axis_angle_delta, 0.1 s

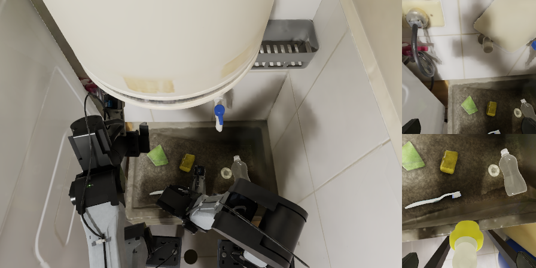R 167 15 211, 48 -3 -88, -5 -100 1, 92. L 273 201 478, 83 0 -56, 1 -100 1, 92. Camera -42 4 1097, 44 1 -90, 6 -100 1

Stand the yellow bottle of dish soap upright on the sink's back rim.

right position: -0.1 0.2 -1.3; rotation: 0.92 -0.39 0.03 0.2
left position: 0.0 0.0 0.0
